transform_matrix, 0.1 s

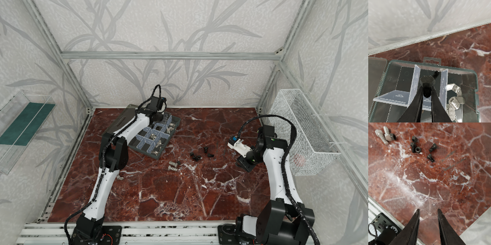R 258 -311 154, 27 27 -93, 69 -72 -1, 31. L 604 66 64, 62 -18 -76, -29 -96 -1, 13. Camera -118 -62 888, 64 0 -77, 0 -100 0
right matrix: 0.668 0.694 0.267 0.258 0.642 -0.720 0.265 -0.311 0.376 -0.006 -0.926 0.154; gripper: 0.031
left matrix: 0.724 -0.295 0.623 0.604 -0.233 -0.955 -0.181 0.066 0.649 -0.014 -0.761 0.064; gripper: 0.013

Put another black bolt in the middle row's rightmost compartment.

right matrix: 0.668 0.695 0.267 0.258 0.642 -0.719 0.264 -0.310 0.376 -0.005 -0.927 0.154
left matrix: 0.664 -0.312 0.679 0.627 -0.220 -0.950 -0.221 0.054 0.714 -0.003 -0.700 0.064; gripper: 0.000
